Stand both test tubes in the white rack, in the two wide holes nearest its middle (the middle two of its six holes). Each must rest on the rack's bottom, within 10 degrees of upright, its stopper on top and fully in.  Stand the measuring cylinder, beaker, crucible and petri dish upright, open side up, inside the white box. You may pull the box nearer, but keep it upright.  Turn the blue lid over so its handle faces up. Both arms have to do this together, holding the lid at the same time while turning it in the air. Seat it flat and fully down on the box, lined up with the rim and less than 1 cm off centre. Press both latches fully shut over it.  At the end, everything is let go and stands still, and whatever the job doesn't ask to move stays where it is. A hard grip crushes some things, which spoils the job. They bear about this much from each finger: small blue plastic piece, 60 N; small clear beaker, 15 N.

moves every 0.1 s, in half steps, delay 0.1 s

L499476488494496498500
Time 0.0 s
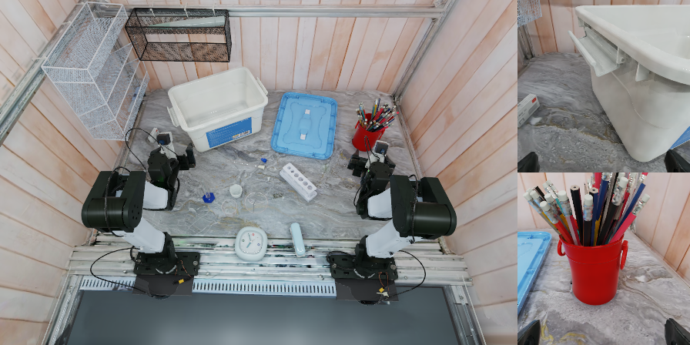C559 R599692384532521593595498468092 L429691397499522598600495502093

L497454476486492497500
L496418460476484495500
L496404454466480494500
L498430460450476493493
L494468464434472493493
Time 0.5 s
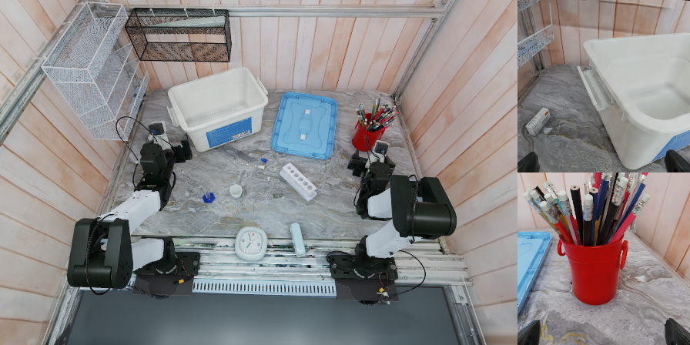C559 R599692384532521593595498468092 L429671393495523597599492507091

L495510480424470494482
L495518490424470496485
L494518506430468498477
L497512516434468499484
L497510528442468499478
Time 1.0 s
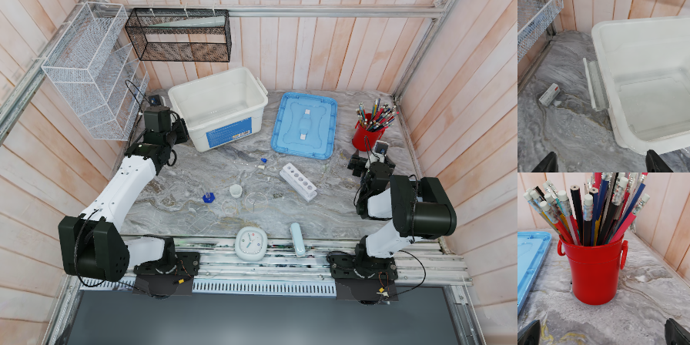C559 R599692384532521593595498468092 L432664398484560578597495525057

L498512536446468501485
L491520528454470502492
L489526523460474502500
L484524503470480504500
L484516495480484505500
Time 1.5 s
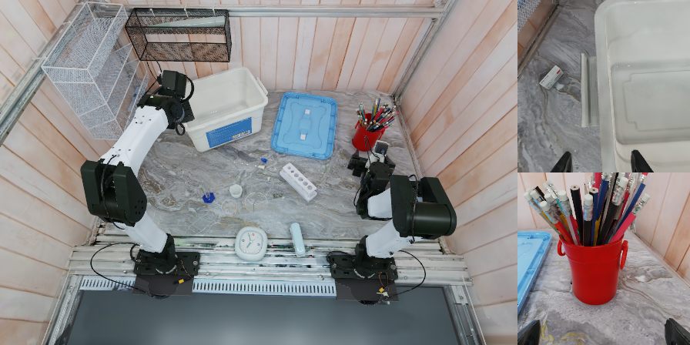C559 R599692384532521593595498468092 L433667409475578557593502538043

L488504497494490502500
L497494510504494500500
L497490512506496500500
L499490510506496500500
L496492506
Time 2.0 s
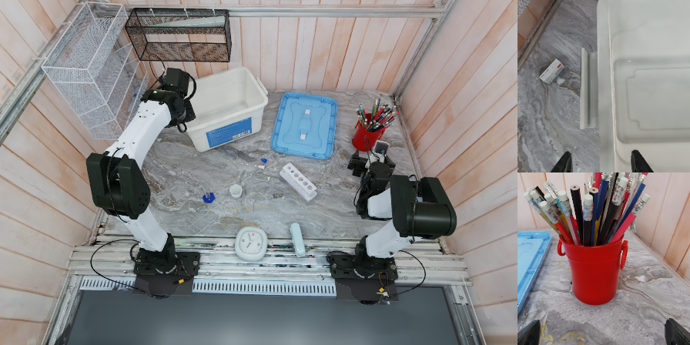C559 R599692384532521593595498468092 L433669409474579555592502539043

L496494504
L496496502
L496496502
L496496502
L496496502
L496496502
L496496502
L494496502
L496496502
L496496502
L496496500
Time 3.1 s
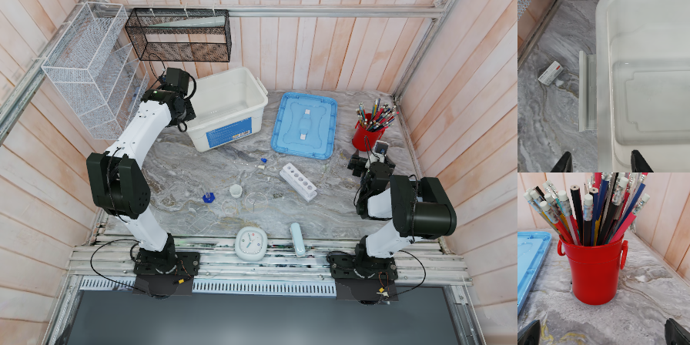C559 R599692384532521593595498468092 L433668410475579556592501540043

L496494500
L494502504
L492510508500498500500
L491526515
L493540518498502500500
L491546519
L489546517
L491532515
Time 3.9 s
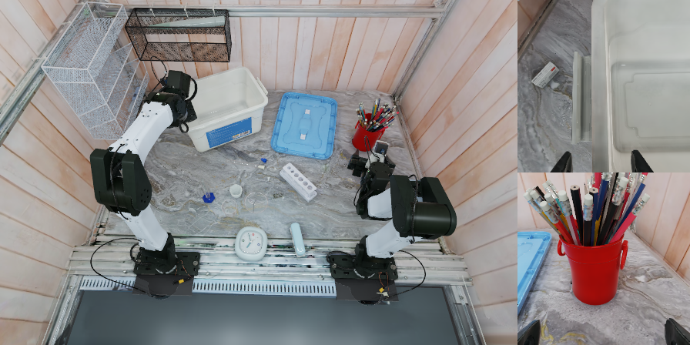C559 R599692384532521593595498468092 L433673413475579556592501540043

L493522510
L494514506
L494512500
L494512498498502500460
L494512496496502500460
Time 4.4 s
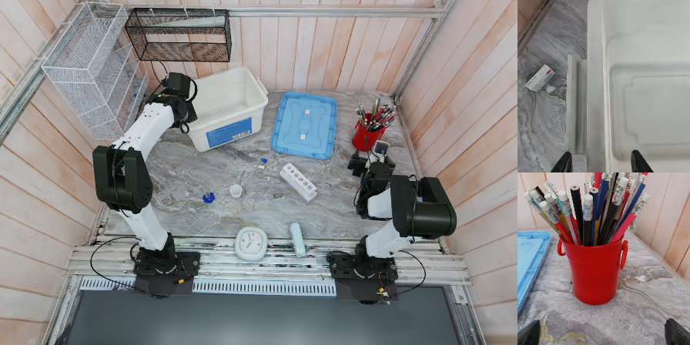C559 R599692384532521593595498468092 L433675415475578557592500540020

L494510496496502502480
L498510496496502500488
L498510496496502500488
L498510496496502500488
L489498487500500500490
L481484479502498500490
L466484470502494500490
L452484460500490500490
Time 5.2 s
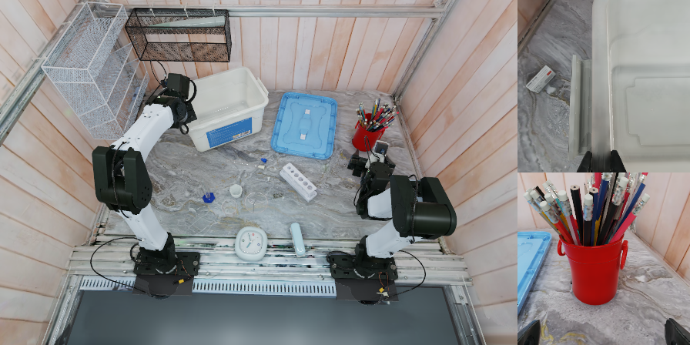C559 R599692384532521593595498468092 L432676415475578558592499540013

L441486453500486500490
L439486453500484502490
L452486462500486502490
L458486468500488502490
L460486470500488504490
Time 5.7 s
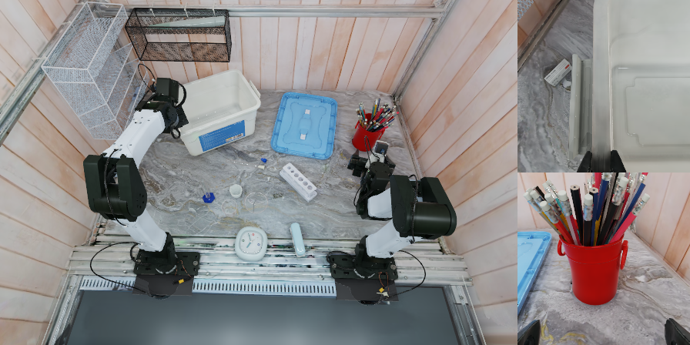C559 R599692384532521593595498468092 L425676410474578556590499543013

L458486468500488504490
L462486470500488504490
L467486474500490504490
L467486474500490504490
L471492476500490504490
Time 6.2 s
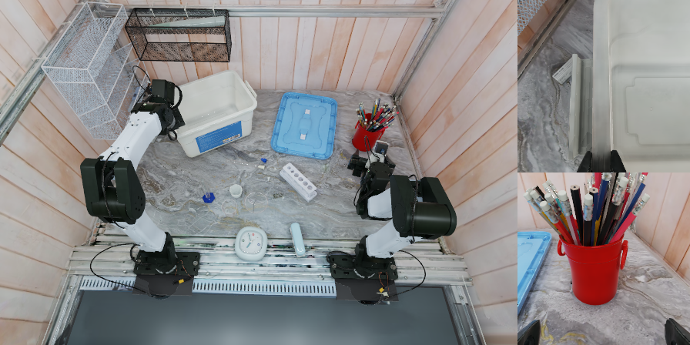C559 R599692384532521593595498468092 L423676408473579556589498545013

L473498479498490506490
L475504483496490506490
L477504483496490506490
L477504483496490506490
L475504483496490506490
L477504483496490506490
L477504483496490506490
L477504483496490506490
L477504483496490506490
L475504483496490506490
L477504483496490506490
L477504483496490506490
L479504485496490506490
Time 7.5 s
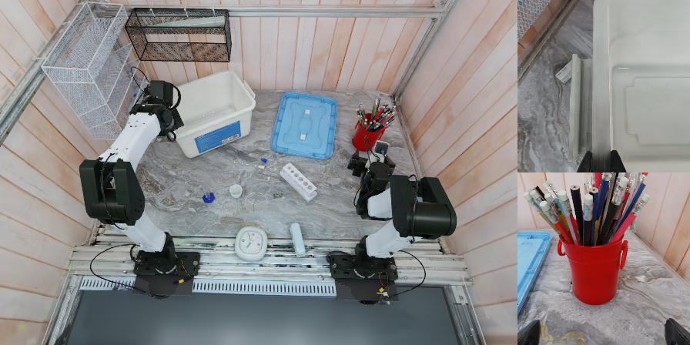C559 R599692384532521593595498468092 L422676407473578556589498546013

L479504485496492506490
L479504485496492506490
L479504485496492506490
L479504485496492506490
L479504485494492506490
L479504485494492506490
L481504485494492506490
L481504485494492506490
L481504485494492506490
L481504485494492506490
L481504485494492506490
L481504487494494504490
L483504487494496504490
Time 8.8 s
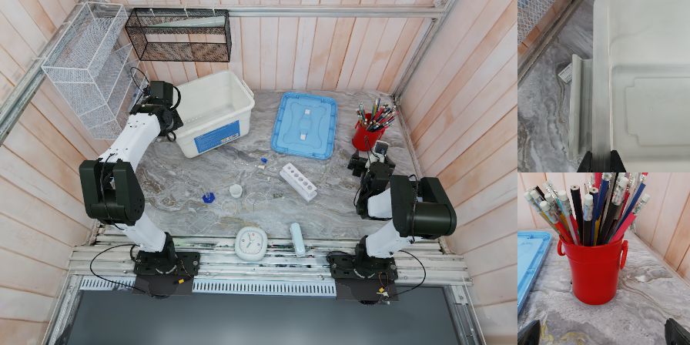C559 R599692384532521593595498468092 L421676407471578555588498548013

L485504489496496504490
L489504491496498504490
L492504492496498504490
L494504492
L494504492
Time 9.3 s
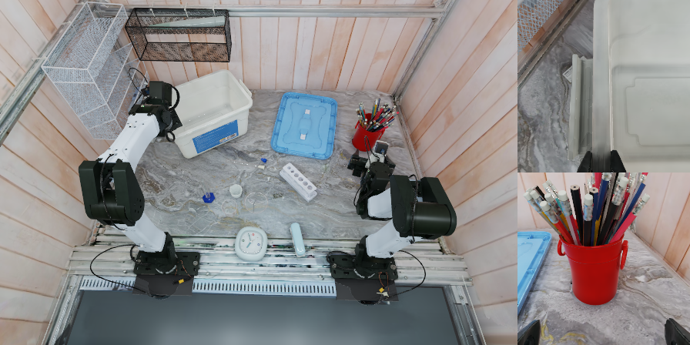C559 R599692384532521593595498468092 L420676406470578555587499550013

L494504492
L494504492
L494504492
L494504492
L496504494
L496504494
L496504496
L498502496
L498504496
L498502496
L496502496
L496502496496502502530
L498502496496502502530
L500502498498504502523
L521496511504510496500
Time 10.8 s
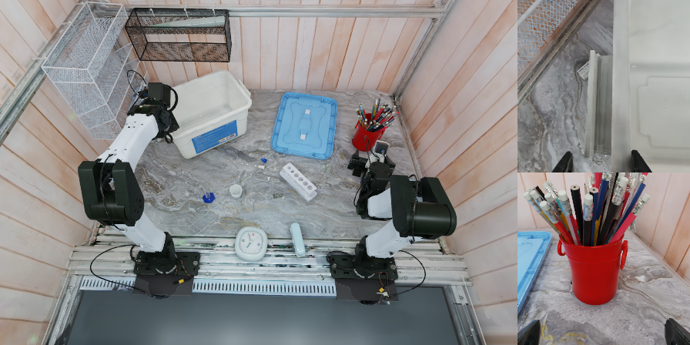C559 R599692384532521593595498468092 L416676403464578551584504553042

L523496513504510494500
L525494515504510494500
L528466505504520494500
L530440494502528492500
L537414488502540494500
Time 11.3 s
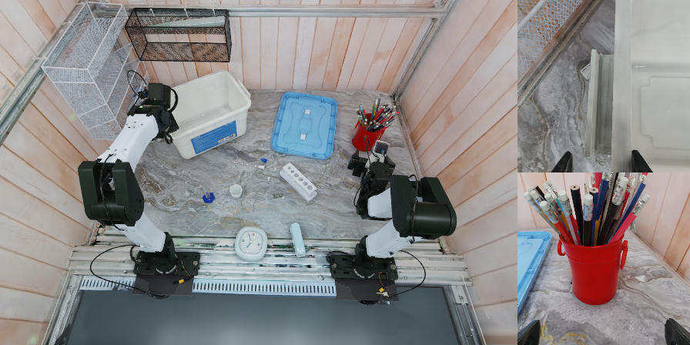C559 R599692384532521593595498468092 L415677402463579550585506553042

L544388492504548492500
L560398497508558492500
L572422500508566492500
L582460500503574490500
L584480504501576490500
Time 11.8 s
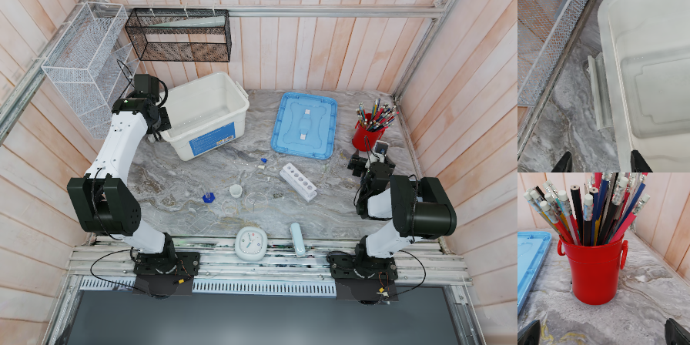C559 R599692384532521593595498468092 L416665396470580551593513535042

L588484505501578488500
L592484503503578488500
L598478505505580488500
L600476501507580488500
L606476500509580485500
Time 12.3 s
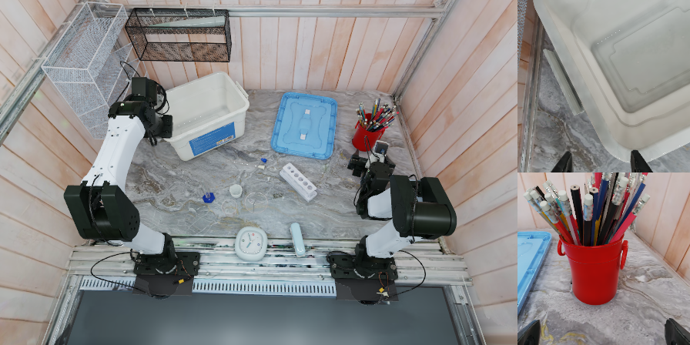C559 R599692384532521593595498468092 L423666393486585551599516500042

L612478496509580485500
L614478494509580485500
L616478492509580485500
L618480492507580484500
L616482490507580484500
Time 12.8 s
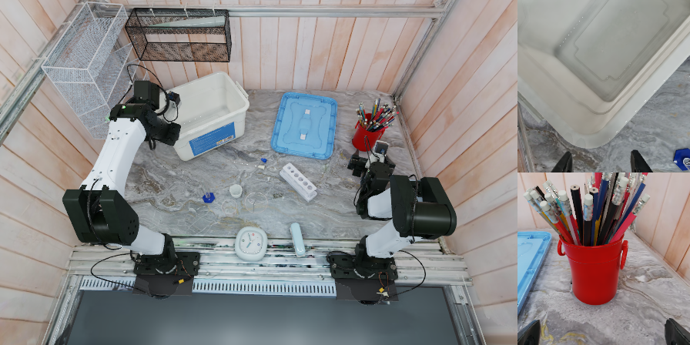C559 R599692384532521593595498468092 L432668389501588548592517466042

L617488486505580482500
L619492486505578482500
L621494484503578482500
L621498484501578482500
L619498484501576482500
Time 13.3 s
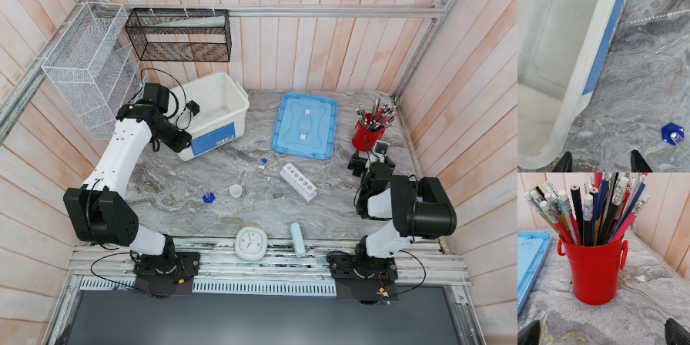C559 R599692384532521593595498468092 L444670383515590541574517435042

L619496484501576480500
L621490484503574478500
L623484483503574478500
L625484481503574476500
L625484479503572476500
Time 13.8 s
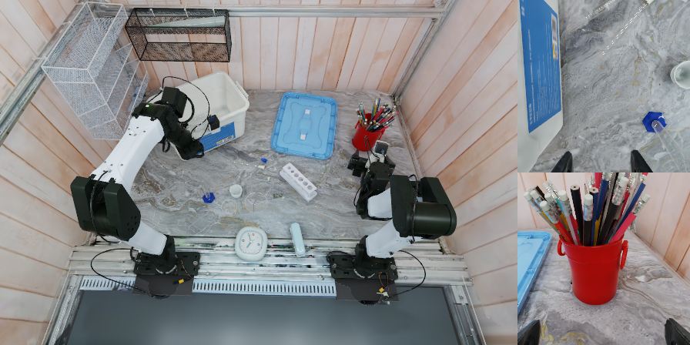C559 R599692384532521593595498468092 L455676378524593526546513412042

L623488475501572476500
L623490473499572476500
L623494473497570474496
L625496469497570474500
L624498467495568474500
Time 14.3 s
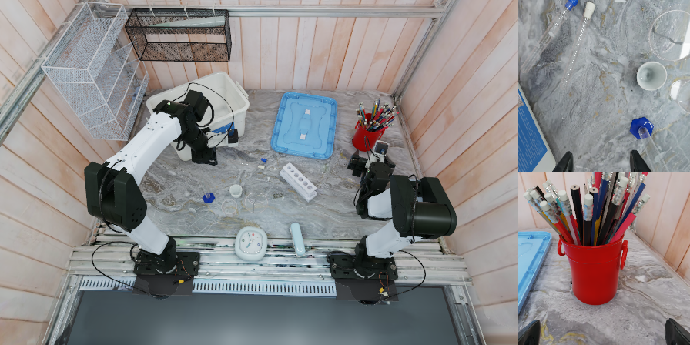C559 R599692384532521593595498468092 L468680373528595511512508401040

L624498465493568472500
L622500464491566472500
L620502462489566473500
L620506458489566475500
L620508456487564473500
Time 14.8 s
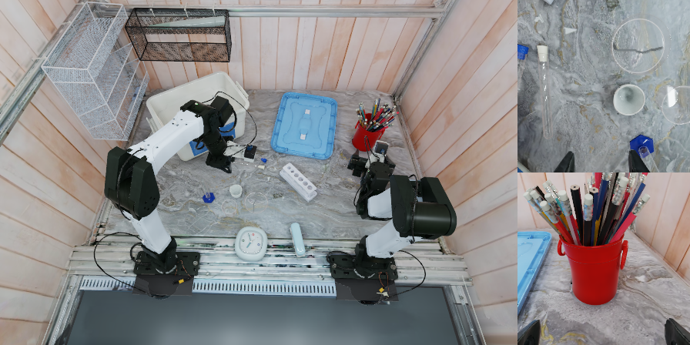C559 R599692384532521593595498468092 L482687367526597495473502404039

L616514454485564475500
L614516452483562475500
L608522454481562475500
L602528453479562473500
L592540461482548471500
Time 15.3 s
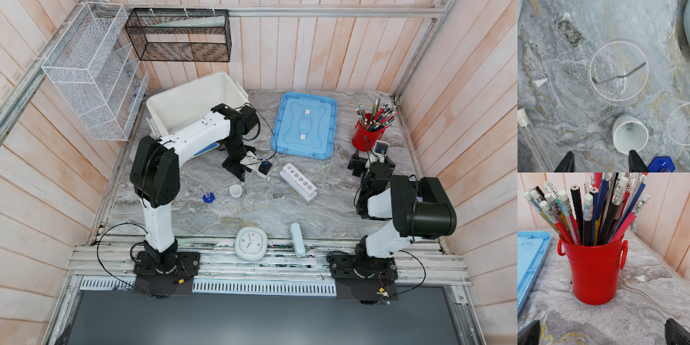C559 R599692384532521593595498468092 L493696362518596481442495419039

L584550466486534469500
L577538470488520467500
L573528472488512469500
L571512486494508470500
L568504498498508470500
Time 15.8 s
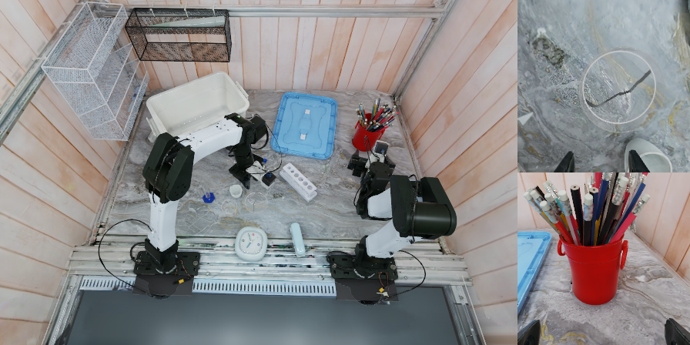C559 R599692384532521593595498468092 L496704361517596479433495426039

L564500495497506472500
L557500487493506474500
L553498481489508477500
L553496479489508479500
L553496479489508479500
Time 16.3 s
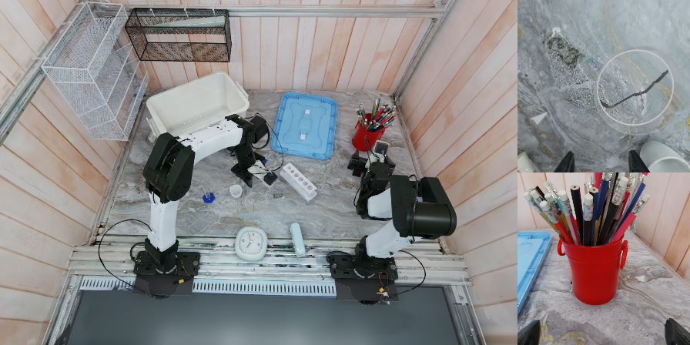C559 R599692384532521593595498468092 L497705363519596482433499426039

L553496479489508479500
L553496477487508479500
L553496477487508477500
L553496477487508477500
L553494477489508477500
L553494477489506477500
L553494477489508477500
L553494477487508477500
L500500500500500500500
hold
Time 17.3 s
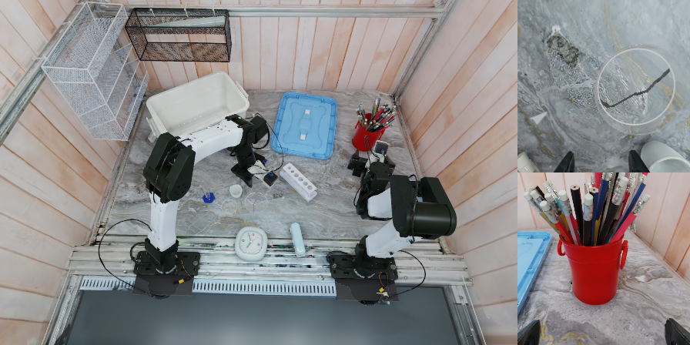C559 R599692384532521593595498468092 L497705364518597483433499426039

L508498494
L525492485493502488500
L535488480491502482500
L553486471485504475500
L582482462478508463500
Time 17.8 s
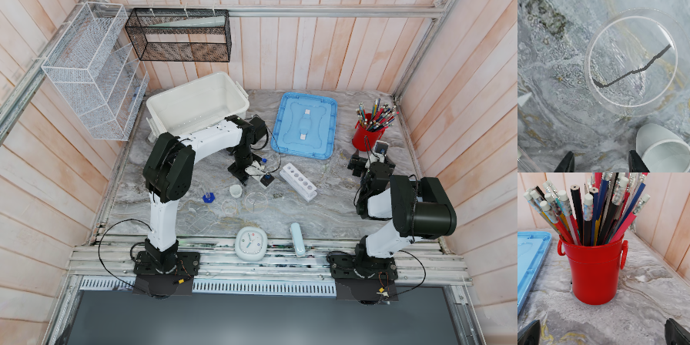C559 R599692384532521593595498468092 L492707366510599487434497425039

L596478455476510457500
L590478459478510459500
L580480468482508463500
L575482472484508467500
L571482476486508469500
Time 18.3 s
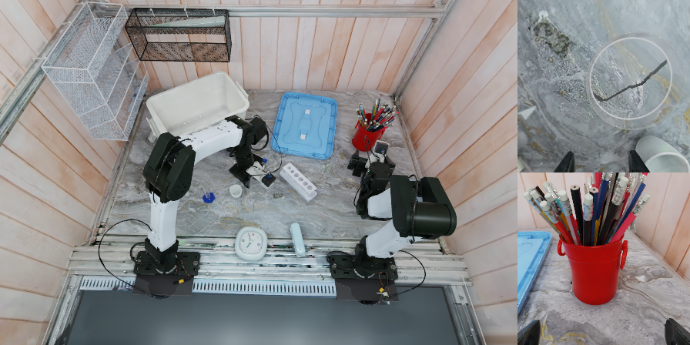C559 R599692384532521593595498468092 L495706364515597483433497425039

L569482476486508469500
L569484476486508471500
L569484476486508471500
L567484476486508471500
L567484478486508471500
L567484478486508471500
L567484478486508471500
L567484478486508471500
L567484478486508471500
L561484477487506473500
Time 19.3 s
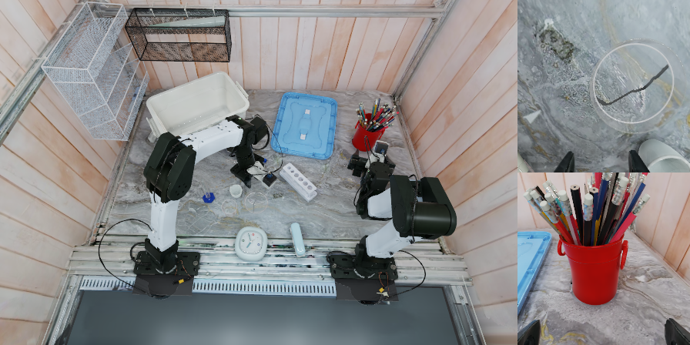C559 R599692384532521593595498468092 L497706363517597482433498426039

L547486477487504477500
L533488480489502481500
L527490485489500485500
L525490485489500485500
L523490485489500485500
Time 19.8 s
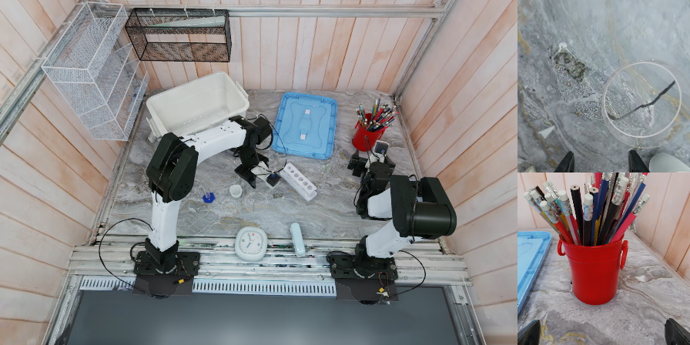C559 R599692384532521593595498468092 L501705363522596480431501427039

L523490485489500487500
L523490485489500487500
L523490485489500487500
L521490485489500487500
L521492485489500487500
L521492485489500487500
L521492485489500487500
L521492485489500487500
L535492472485500481500
L544494460481500477500
L542510458481500479500
L534524456483500485500
L524536463485498489500
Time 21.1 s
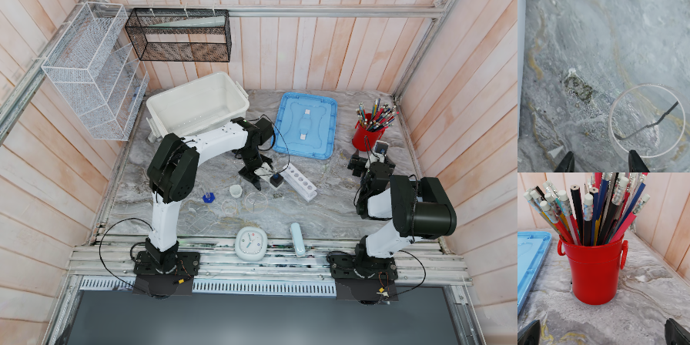C559 R599692384532521593595498468092 L506705359529593476430503429039

L520540471488496493500
L517536477490496493500
L515532481492496494500
L511524483492496494500
L511518483492496494500
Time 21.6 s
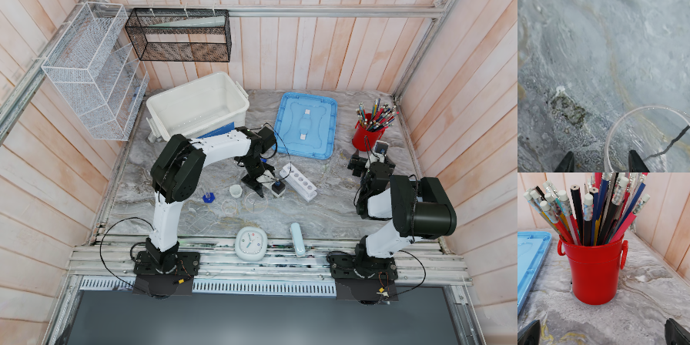C559 R599692384532521593595498468092 L508712356531592474430503429039

L507512484492496496500
L505508484490496497500
L505506482490496497495
L503506482490496497495
L503504482490496497492
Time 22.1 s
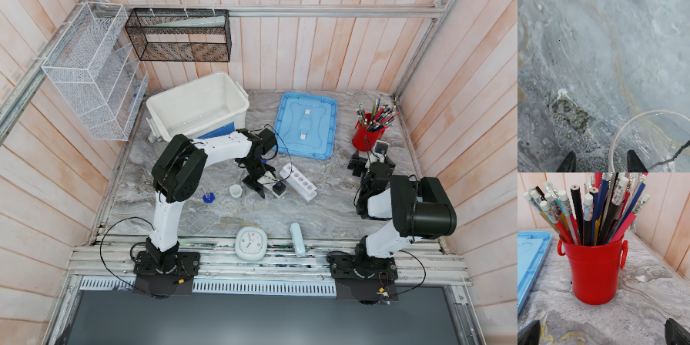C559 R599692384532521593595498468092 L509713357531592475430504429036

L503504482490496499492
L503504482490498499492
L503504482490498499492
L501502482490498499492
L501502482490498497492
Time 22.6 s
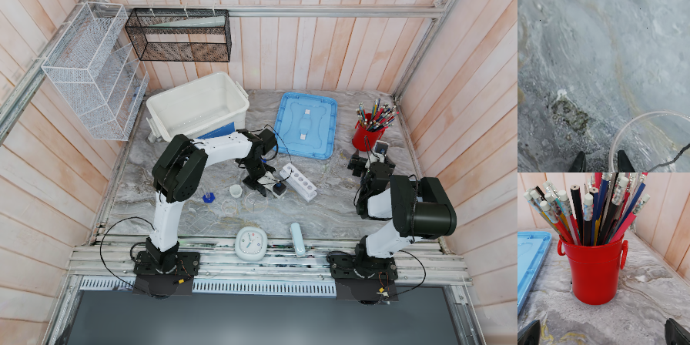C559 R599692384532521593595498468092 L509714357531592475430504429020

L501500482490498497492
L501502482490498497492
L501500482490498497494
L501502482490498497495
L501502482490498497495
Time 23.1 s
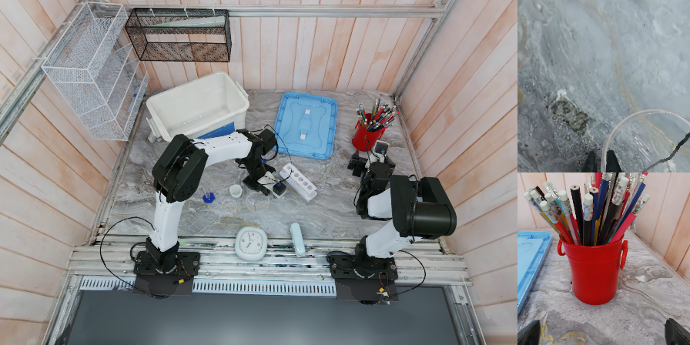C559 R599692384532521593595498468092 L509714356531591475430504429005

L501500482490498497495
L501502482490498499500
L501502482490498499500
L501502482490498499500
L501498482490498499506
L501496482490498499500
L495500486492498500500
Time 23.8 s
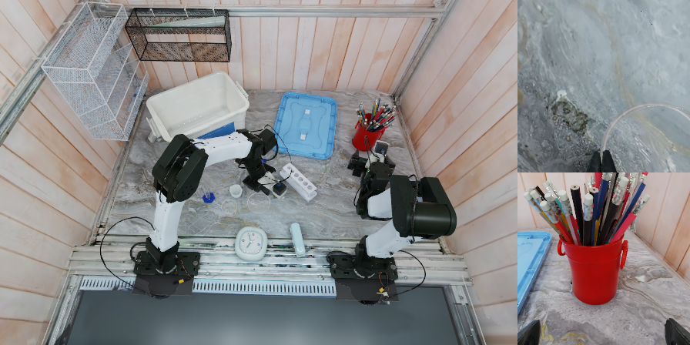C559 R599692384532521593595498468092 L509713356532591474430504429002

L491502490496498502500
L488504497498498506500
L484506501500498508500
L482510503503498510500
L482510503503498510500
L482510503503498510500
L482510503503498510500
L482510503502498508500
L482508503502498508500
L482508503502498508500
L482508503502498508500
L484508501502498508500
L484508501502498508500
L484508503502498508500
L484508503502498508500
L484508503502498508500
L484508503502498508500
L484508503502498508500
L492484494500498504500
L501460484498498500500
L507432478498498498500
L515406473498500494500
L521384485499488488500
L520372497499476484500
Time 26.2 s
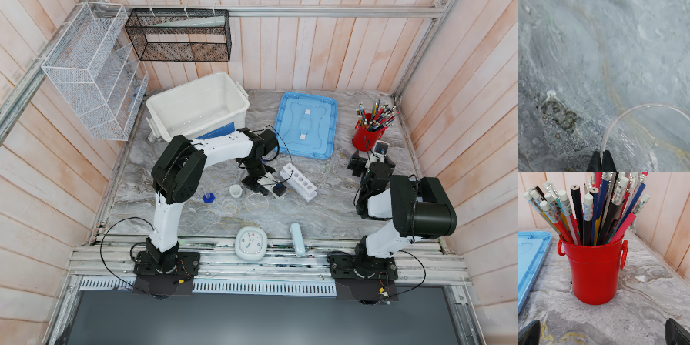C559 R599692384532521593595498468092 L508710354527593474430500428003

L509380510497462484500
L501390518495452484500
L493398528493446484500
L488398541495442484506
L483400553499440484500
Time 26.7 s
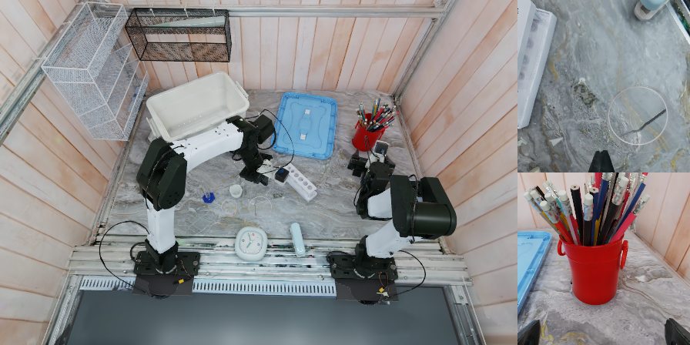C559 R599692384532521593595498468092 L506694358535592483452502412000

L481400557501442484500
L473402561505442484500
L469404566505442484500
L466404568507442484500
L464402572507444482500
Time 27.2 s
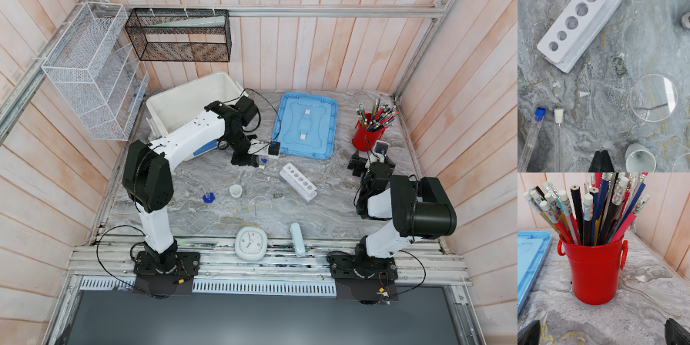C559 R599692384532521593595498468092 L499684369540592496483503402000

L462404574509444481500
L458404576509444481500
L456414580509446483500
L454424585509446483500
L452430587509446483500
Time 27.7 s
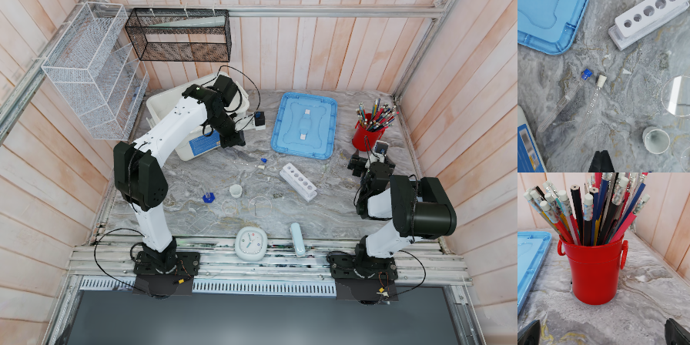C559 R599692384532521593595498468092 L488672386540590515522506403000

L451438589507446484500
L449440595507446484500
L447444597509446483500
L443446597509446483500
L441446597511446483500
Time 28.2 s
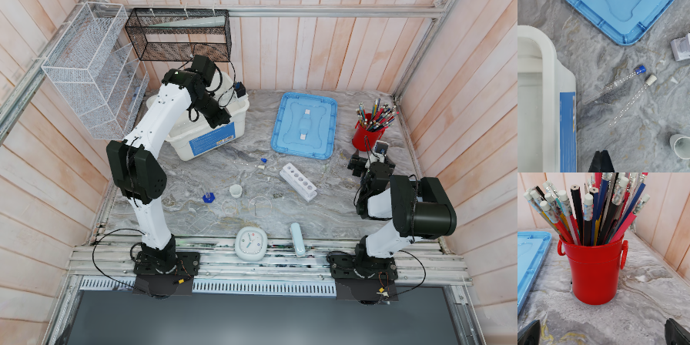C559 R599692384532521593595498468092 L476665401536588529552507415000

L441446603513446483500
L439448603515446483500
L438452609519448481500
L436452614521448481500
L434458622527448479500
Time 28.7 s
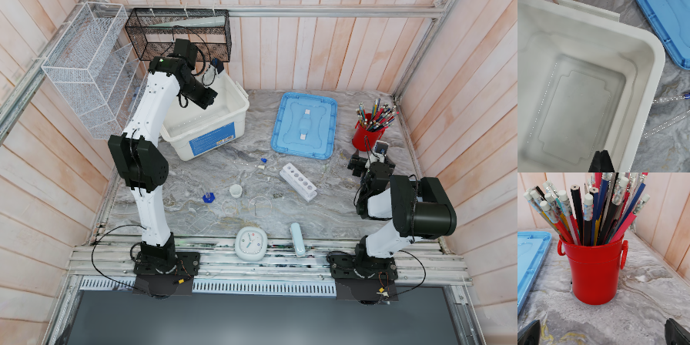C559 R599692384532521593595498468092 L460661421526586545580507441000

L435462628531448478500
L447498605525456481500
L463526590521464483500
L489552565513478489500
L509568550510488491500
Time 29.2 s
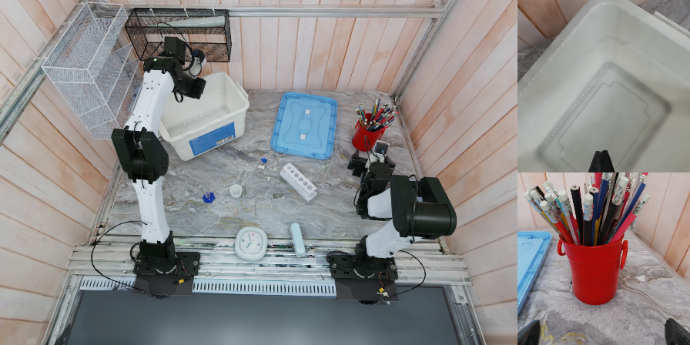C559 R599692384532521593595498468092 L450667435516583554593505464000

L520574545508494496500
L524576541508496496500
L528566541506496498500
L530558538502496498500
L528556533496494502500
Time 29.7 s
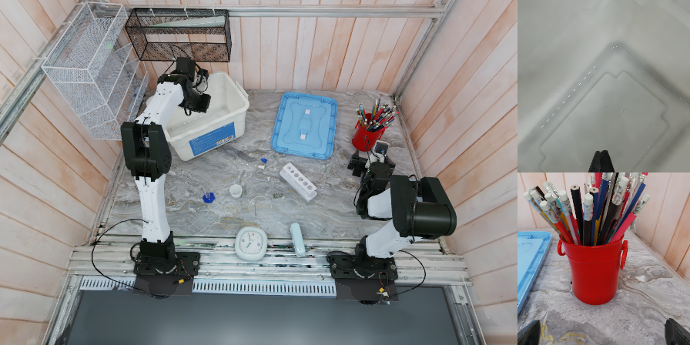C559 R599692384532521593595498468092 L450690437511588546595504469000

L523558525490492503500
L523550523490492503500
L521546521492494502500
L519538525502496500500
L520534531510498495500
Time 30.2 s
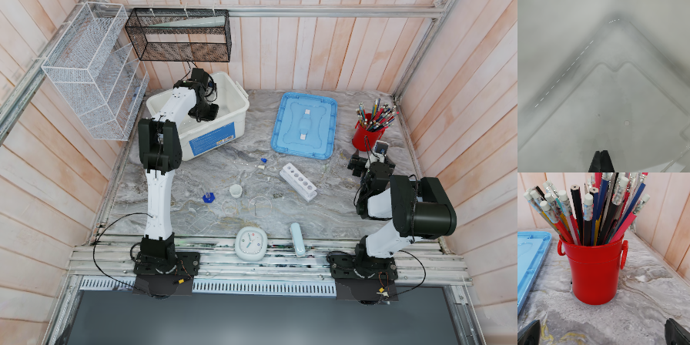C559 R599692384532521593595498468092 L452706438504594535596506472000

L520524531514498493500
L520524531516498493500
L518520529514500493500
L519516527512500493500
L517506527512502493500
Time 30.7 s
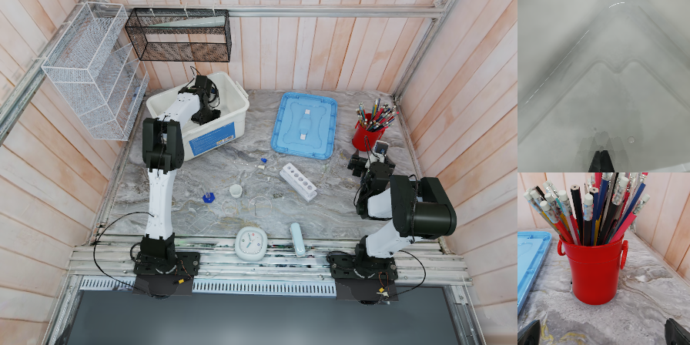C559 R599692384532521593595498468092 L453712439504593536596507473000

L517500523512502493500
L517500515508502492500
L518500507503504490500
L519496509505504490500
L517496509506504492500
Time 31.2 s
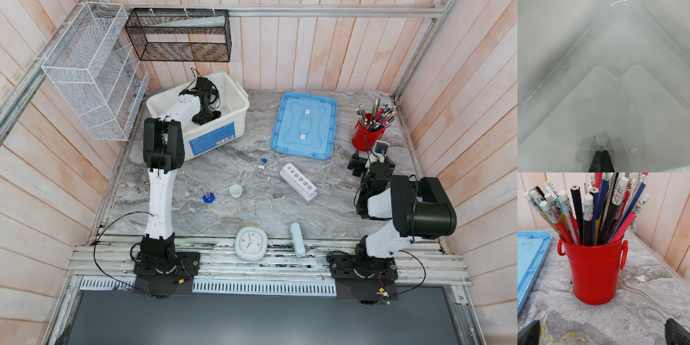C559 R599692384532521593595498468092 L453714439504593536596507473000

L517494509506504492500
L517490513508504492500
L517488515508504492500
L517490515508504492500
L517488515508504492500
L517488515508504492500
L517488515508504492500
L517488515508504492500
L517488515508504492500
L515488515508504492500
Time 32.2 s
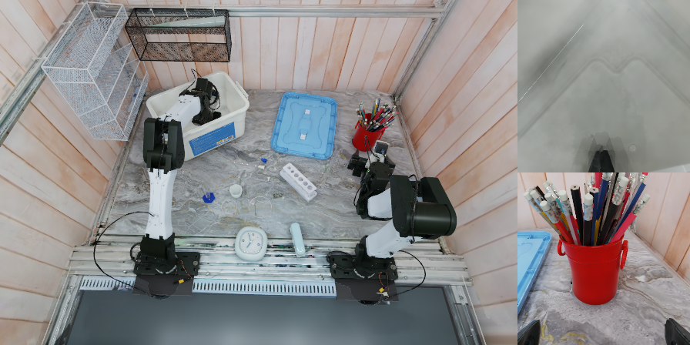C559 R599692384532521593595498468092 L453715439504593536596506473000

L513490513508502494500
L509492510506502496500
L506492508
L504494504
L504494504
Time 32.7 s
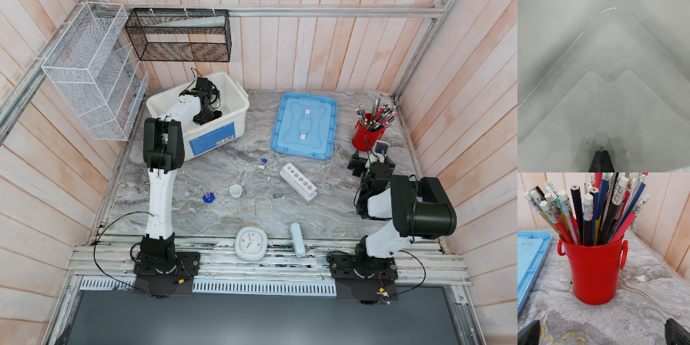C559 R599692384532521593595498468092 L454714440507592537596504472000

L504494504
L504494504
L502494504
L504494504
L502494504
L502494504
L502494504
L502494504
L502468500502500498490
L500440496
L498416496504500500500
L496394500508500498500
L494382496512502495500
L489372487514504493500
L490354493528508491500
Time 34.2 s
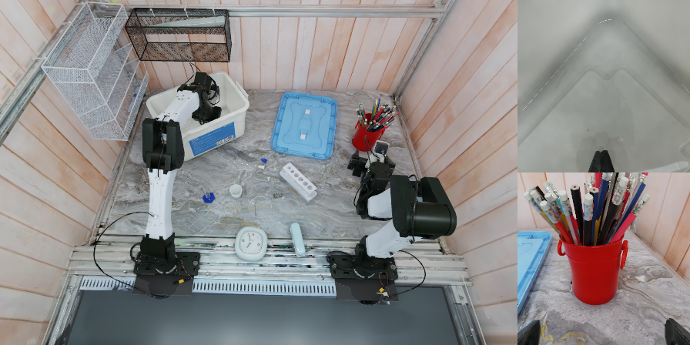C559 R599692384532521593595498468092 L455707439508593537596503472000

L488340503539510486500
L480338495537510486500
L478338493533510488500
L480336491530508490500
L485332487526508493500
